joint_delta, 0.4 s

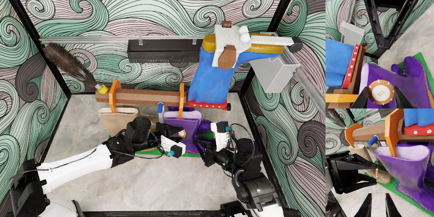R joints 12 32 43 -29 -29 15, 210 -175 299, 71 65 -26, 54 -75 -39, 21. L joints -56 87 66 5 12 67, 253 -113 283, 38 -89 -27, -51 5 -86, 38. Camera -127 -56 888, 64 1 -77, 0 -100 -1

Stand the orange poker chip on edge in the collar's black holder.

R580573477604560521499 L500500500499500500497
